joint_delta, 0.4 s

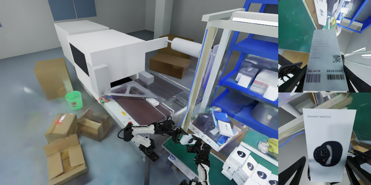R joints 24 48 26 9 -39 107, 224 -14 232, 44 88 -17, -44 4 -89, 94. L joints -36 39 35 -17 17 -102, 201 25 239, 55 -76 -34, 45 -8 89, 81. Camera -572 -286 1244, 53 61 -59, 75 -66 0

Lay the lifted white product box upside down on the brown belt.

R404437505392389467501 L678486604245594613478
